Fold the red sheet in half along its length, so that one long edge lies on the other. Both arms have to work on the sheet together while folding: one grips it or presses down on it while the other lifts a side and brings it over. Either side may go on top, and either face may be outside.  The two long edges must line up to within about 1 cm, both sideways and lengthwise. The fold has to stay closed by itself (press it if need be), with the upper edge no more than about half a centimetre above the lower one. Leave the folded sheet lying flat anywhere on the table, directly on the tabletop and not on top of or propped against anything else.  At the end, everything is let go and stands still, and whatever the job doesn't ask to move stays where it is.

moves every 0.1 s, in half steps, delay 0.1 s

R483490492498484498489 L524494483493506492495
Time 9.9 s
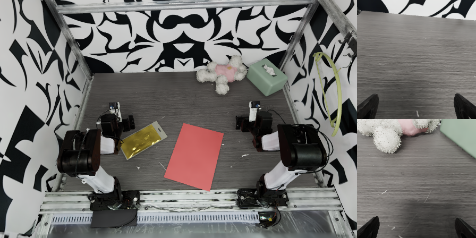C557 R573724394492552585600503508092 L421718394500545590600494503091

R467480484497470495489 L550486466487512483495
R469478485497470495494 L546484469489512483500
R461474483497464495489 L555480463488514479493
R455478480495458495489 L563496455482514478493
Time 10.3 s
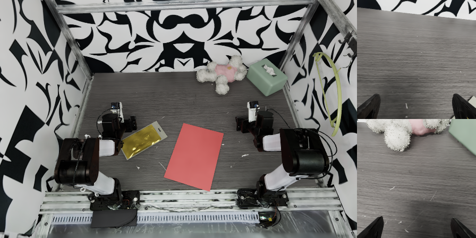C557 R571723392485553583599501517079 L426716391506547588599489499085

R458480485497462497494 L557500455482514480500
R452478483497460497489 L566498453482516478493
R447482478497456495490 L567502447479514475493
R451482481497460495494 L559504454482512480500
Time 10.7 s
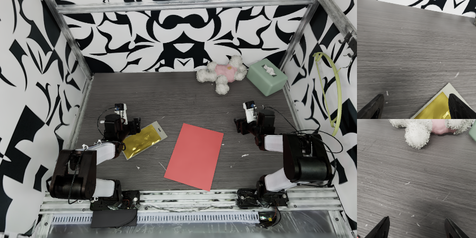C557 R565721389473556578594500533064 L435715385516552584598480493076

R447482478499458496489 L565502449482514478494
R444482477497454495489 L565504447480514477494
R447484478498458498494 L558504451482512480500
R442484475498456498489 L564502451482514478494
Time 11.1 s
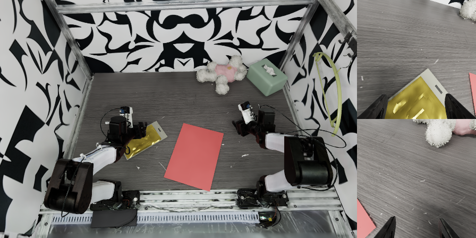C557 R560720386462559571588499548051 L445715378528557578595470488069

R437488472497452497489 L567506447481514475494
R442488475498456498494 L559506454484512478500
R440488475498454498489 L562504452483512476493
R439498468497452497489 L564504451483512474493
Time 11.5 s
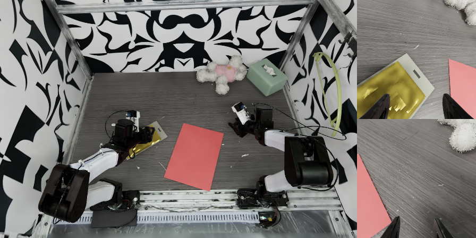C557 R554720384451561562577498563039 L455716371539560570590460484062

R447500472494458499494 L554502459486512479500
R445508470494454499489 L558504458485514476493
R448510468492452498489 L558504460483514474494
R453508471494458501494 L549502466487512477500
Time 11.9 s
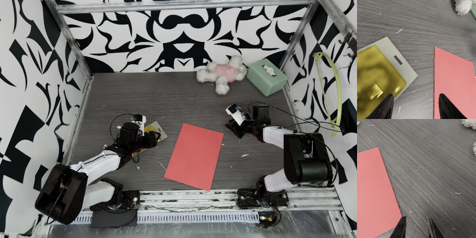C557 R547721381442564551564497576023 L464718365549561562585450482052

R455506472494458501489 L548504468487512477493
R459508471494460501490 L544502475491510477493
R459508473494460501495 L544502477491512477500
R465506474496466501500 L536498483494510480500
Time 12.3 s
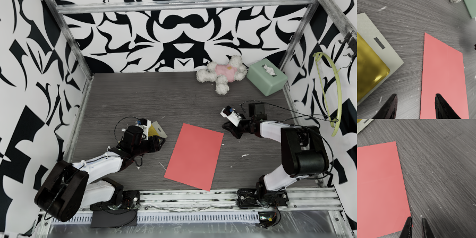C557 R543723379436566539551498586011 L470721359558561554579441482045

R469504475495470503489 L531494488496508481494
R473504476495472503489 L531492490498510483494
R474504480493472503500 L528494492498510483500
R474502480493474505500 L526494491497510485500
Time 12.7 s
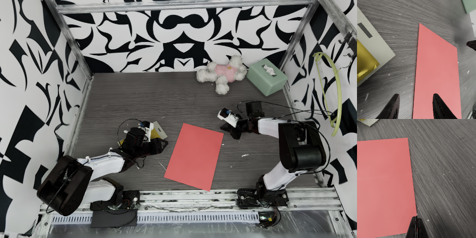C557 R541725377434568531540498591000 L473722357563560550574435483039

R474502480493474505500 L525494489497510485500
R475502476493474505500 L525492489497510485500
R476502478493478505500 L520492492499508485500
R480498479495484505500 L517490496500506490500
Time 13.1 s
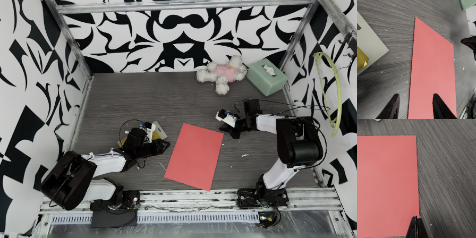C557 R539726377432569524532498595000 L476723355567558546571431483039

R482494482494488507500 L513488497502504492500
R483494484494490507500 L511486498504504493500
R483492484494492507500 L510488500503504495500
R483492486494492507500 L508488500503504495500
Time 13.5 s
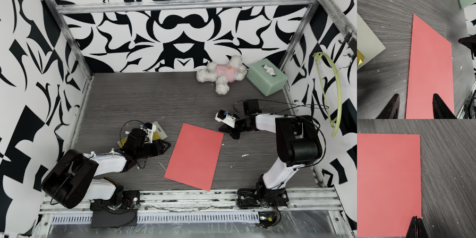C557 R539726376432570522529498596000 L477723355569557545569430483039

R486494489494494507500 L506492499503504497500
R491496494497496505500 L504494499
R497498495 L502496500
hold
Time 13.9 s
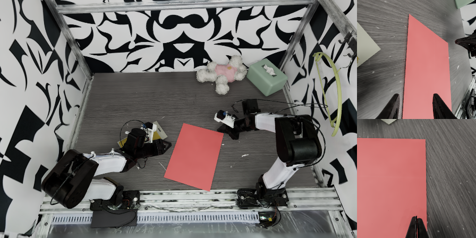C557 R537725375429568519526501596000 L478722355571555544568429481039

hold
hold
hold
R508514493 L514512503
R514526485500498498500 L527526506502504500500
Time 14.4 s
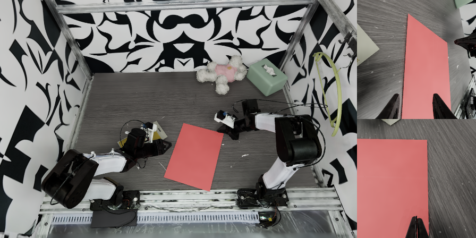C557 R537725374429568518526502597000 L478722355571555544567428481039

R516542483 L527544506
R514556483 L518546512502502498500
R512548492 L511528515507498497500
R510536500 L509514514509498496500
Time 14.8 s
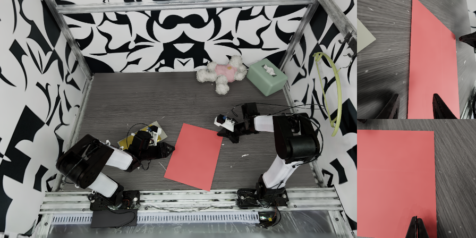C557 R537731371429569515524503597000 L481731354572558539568429480039

R511520505506502501500 L505510507507498495500
R515516499 L500516498
R516518493 L500522490
R516518491 L501526484
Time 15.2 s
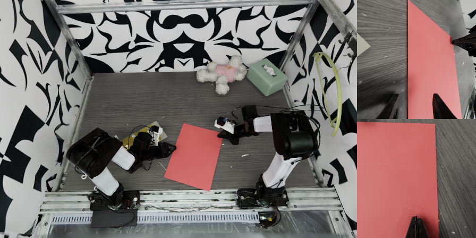C557 R538734371429568516524502597000 L483731355574553542565428476039

R514518491 L504528482495496505500
R512518490 L506528483492494507500
R512518490 L510530484490492508500
R512516490 L512530484488492508500
